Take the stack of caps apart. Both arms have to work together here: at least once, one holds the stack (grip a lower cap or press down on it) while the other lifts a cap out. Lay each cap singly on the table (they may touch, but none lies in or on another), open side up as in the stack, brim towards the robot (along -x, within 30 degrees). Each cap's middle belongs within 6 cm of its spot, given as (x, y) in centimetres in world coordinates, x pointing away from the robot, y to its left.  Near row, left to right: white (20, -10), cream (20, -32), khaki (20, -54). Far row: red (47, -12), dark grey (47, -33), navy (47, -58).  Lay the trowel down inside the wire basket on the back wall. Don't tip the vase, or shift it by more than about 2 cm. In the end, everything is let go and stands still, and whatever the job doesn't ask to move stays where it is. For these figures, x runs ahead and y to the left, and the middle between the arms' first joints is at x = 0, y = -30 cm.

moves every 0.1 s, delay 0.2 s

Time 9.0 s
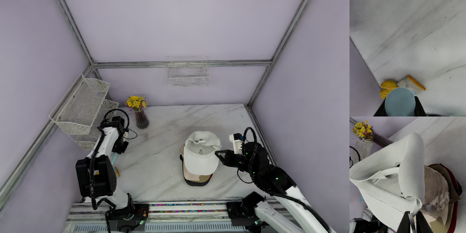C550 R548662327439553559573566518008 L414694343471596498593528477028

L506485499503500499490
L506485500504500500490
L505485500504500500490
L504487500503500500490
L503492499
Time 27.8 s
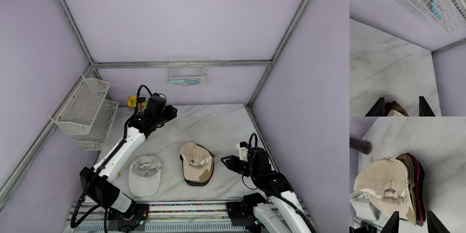C550 R561680325449566556577563495035 L497644373545557569579439499042

L501531454486513510505
L501531453485514510505
L500531455486513510500
L499532453485513510500
L498532452485514510500
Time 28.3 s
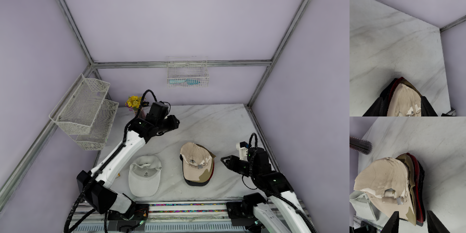C550 R561680325449566556577563495035 L499653361547569555584446496047

L498529454486513509500
L498530454486513510500
L498530455486513509500
L498529457486512509500
L499529468489509507500
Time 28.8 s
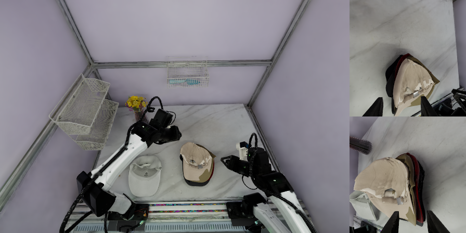C550 R561680325449566556577563495035 L502663346546581535588454491047

L500526479492506505500
L500525486494504504500
L501521492496503503500
L503518495497503502500
L503518496497502502500
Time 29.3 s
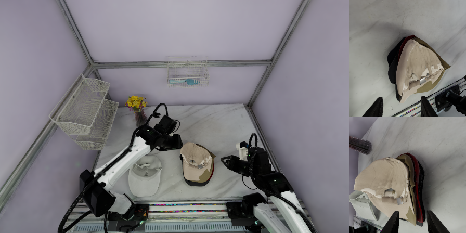C550 R561680325449566556577563495035 L503669340544585528590457489047

L503519496497502502500
L502519496497502502500
L502519496496502502500
L501517497497501502500
L500515496497501502500
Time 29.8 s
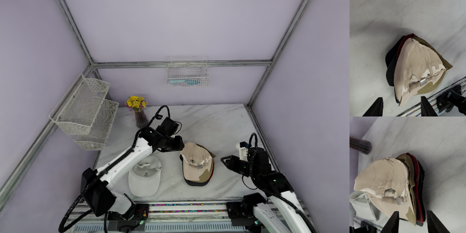C550 R561680325449566556577563495035 L505672341545585527589456488047

L499513495496501502500
L498511495496501502500
L497511495496501503500
L497510495496501502500
L497510495496501502500
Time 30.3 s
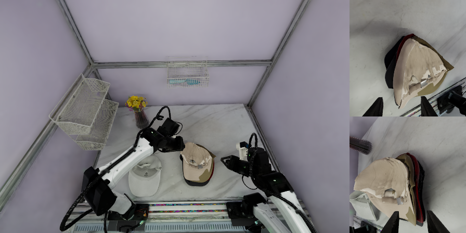C550 R561680325449566556577563495035 L506674341545585527589456488047

L497509495497501502500
L497508495497501502500
L497505496
L498503497
L498501498
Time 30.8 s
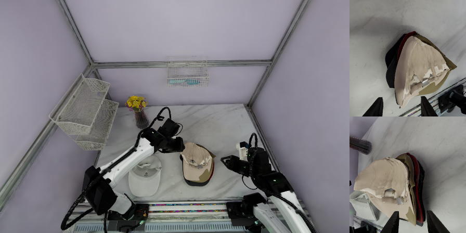C550 R561680325449566556577563495035 L505676340544586525590457488047

hold
hold
hold
hold
hold
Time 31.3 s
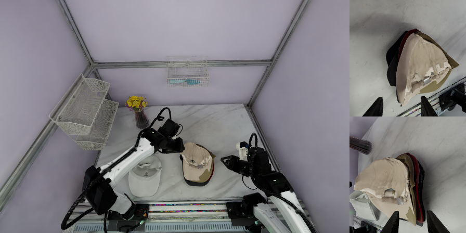C550 R561680325449566556577563495035 L505676339544587524590458488047

L501506503
L501513506
L507522509
L514527512
L517525514
L518520514503499498500
L514508512504499497500
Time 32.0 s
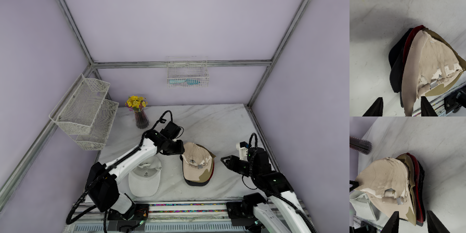C550 R561680325449566556577563495035 L506686340542589521591460489047

L511500509504499497500
L506496507504498497500
L505496506503498498500
L504497505502498499500
L503497504502498499500
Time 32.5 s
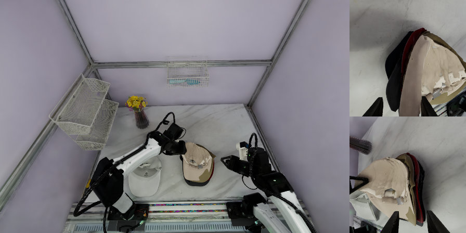C550 R561680325449566556577563495035 L509689342543588522590459488047

L503497504502498499460
L502498503502499499460
L501498502501499499473
L498501500500499501488
L497501500500500502488
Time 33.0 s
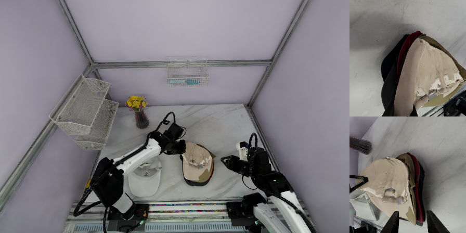C550 R561680325449566556577563495035 L510688343545586523589456488012

L497501500500500502488
L497501500
L497501500
L497482500
L498464500
L493450500
L491444498
L479450495
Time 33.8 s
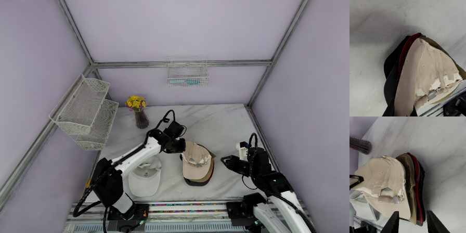C550 R561680325449566556577563495035 L509678345542587526591460489012

L469453493498502498490
L474466493498502498490
L487474491499503496490
L500482490499504495490
L505486492499504494490
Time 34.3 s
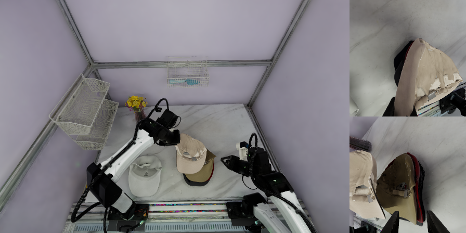C550 R561680325449566556577563495035 L500667345538589526592463491012

L506485494500504493490
L507484496501503493490
L507485497502503493490
L505487498502502495490
L503492500502501496490
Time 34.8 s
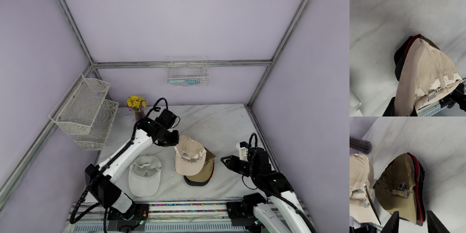C550 R561680325449566556577563495035 L500665343541588523591460489012

L502496502
L501500502
L501502502
L501502502
L500502501
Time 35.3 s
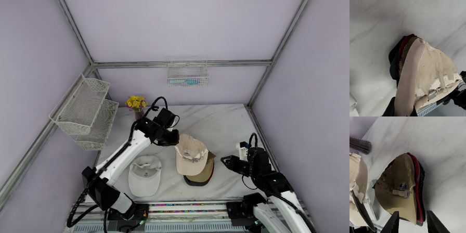C550 R561680325449566556577563495035 L501663343544587524590458488012

L499503501
L499503500
L499504499
L499504499
L498503500
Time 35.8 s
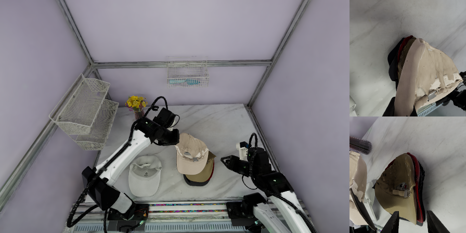C550 R561680325449566556577563495035 L502663343545586524589457487012

hold
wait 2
R493511509
R486521517499500500500
R485525520
R485529523
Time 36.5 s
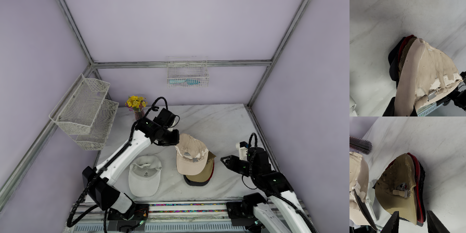C550 R559682326448566554577563497035 L501664343544586524590457487012

R486525525501504501500
R485520525503503501500
R487519523503503501500
R492511517503503501500
R497506511503503502500
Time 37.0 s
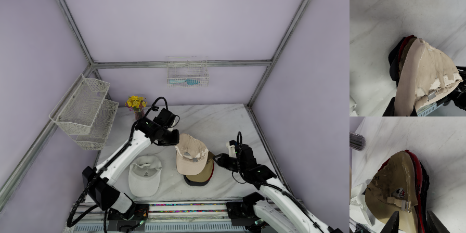C550 R553691332449569551578562494035 L501664343544586524590458487012

R499502506503503502500
R500505503
R501507501
R501508500
R501506499499501500465
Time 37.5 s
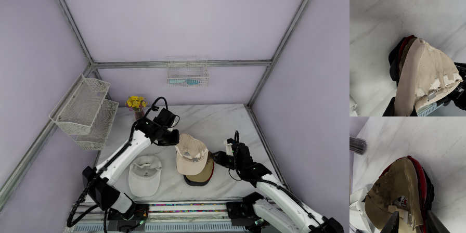C550 R552691335448567554577564495035 L501664343544586524590458487012

R501503500500501500465
R500501500500500500486
R500501500500500500494
R500500500500500500494
R500500500500500499494
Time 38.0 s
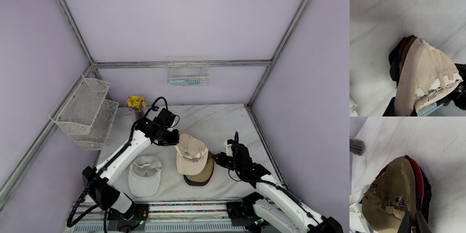C550 R552693335449567554577564494007 L501664343544586524590458488012

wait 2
R500501514500497499494
R499501528500495500494
R497498541501492500494
R498497547502492499494
R500498546503491498494
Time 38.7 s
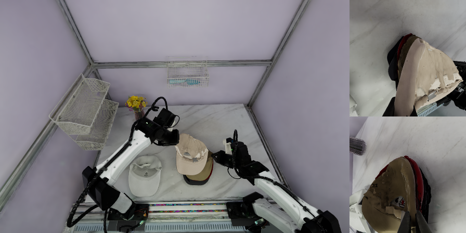C550 R551693341446567551576565495007 L501664343544587524590458488012

R501499544502491498494
R502499544502492498494
R502499545502492498494
R503500544502492498494 L498500485496495496490
R503500544502492498494 L495500470493491492490
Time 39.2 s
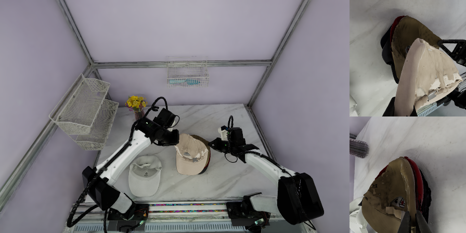C550 R549693359441566546576565503007 L501664343544587524590458488012

R504500530501494498494 L496499470493491492490
R503501529500494498494 L500503471493491489490
R503502532499493498494 L505511473493491488490
R503502538499493499494 L506531476492493490490
R505502538500494499494 L508537483494494491490
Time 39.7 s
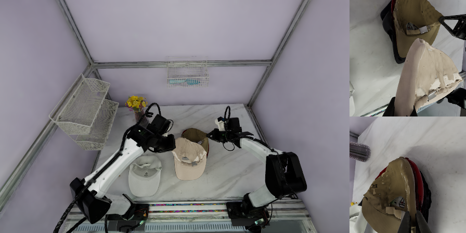C550 R548693373437566542575565511007 L496666333547585524587452500012

R505503528499495499494 L511532494497496492490
R505503526499494499494 L513532499500497492490
R505504527498494499494 L514532501501499492490
R506505528498495498494 L513534500502499492490
R506493518498497499494 L513535501502500493490
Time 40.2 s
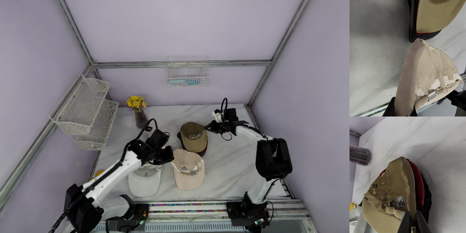C550 R547692388434565538574565518007 L495685327548585521586449510012

R507481507498498499494 L513535503502500493490
R507473501 L514534504503501493490
R505463499 L514527504503501494490
R504459498 L513520505502501494490
R503459495 L513513505502501495490
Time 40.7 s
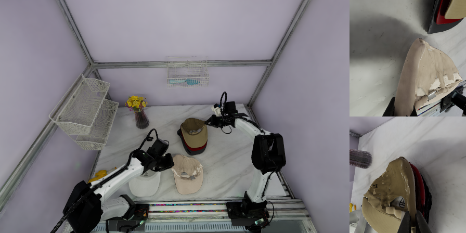C550 R548687393435567537576563519007 L495699326549584521585448511012

R503469494 L512508504501501495490
R503473493 L510506501500501496490
R503474492 L508504499499501497490
R503471494 L507504498499501498490
R503471496 L507504497498501498490
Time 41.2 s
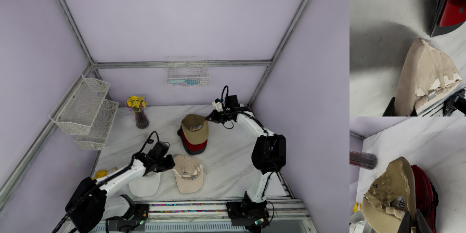C550 R548679393436568535576563517007 L496701328552582524583445509012

R503473496 L507504497498501498490
R503476495 L506504497
R503477495 L503503498
R503477496 L502501499
R503477496
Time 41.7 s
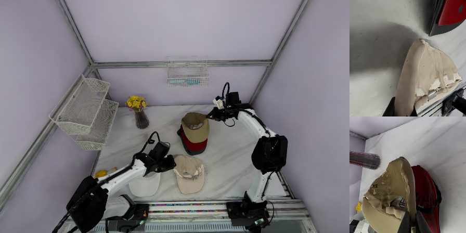C550 R548673393436568535576563517007 L498702327553582523582444509012

R503481497
R503485496
R503487496 L500500500500500500528
R502487497 L500500500500500500528
R503487497 L499500500500500500522
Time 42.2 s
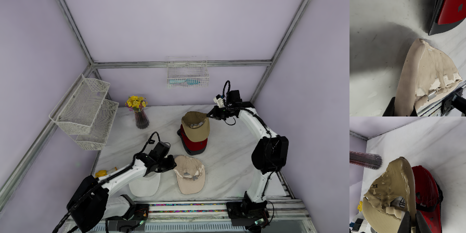C550 R548671393436568535576563517007 L498702327554581522582443509017

R503487498 L498501500
R502488498 L498502499
R500490497 L498502499
R497493497 L497502500
R497495497 L498502499
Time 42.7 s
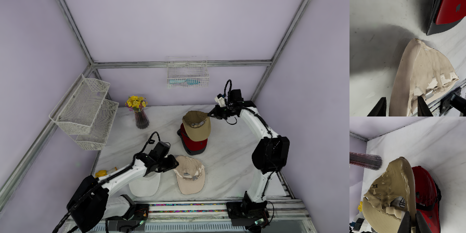C550 R550669393436568536576563517007 L499702327555581522581443509039

R497495498 L498502499
R498496499 L498502500
R499496499 L498501500
R499497500 L498501500
R499498500
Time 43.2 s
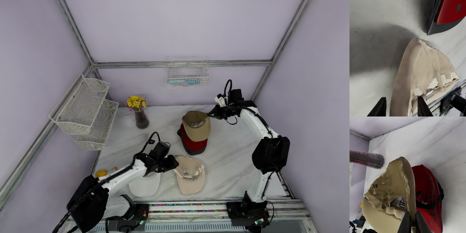C550 R549669392434567535575564518007 L499702327554581522581443509039

hold
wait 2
R508500489500501499494 L493487497
R516500477500502498494 L487473495
R522502466500503498494 L483459493
R520503474500503498494 L487461498
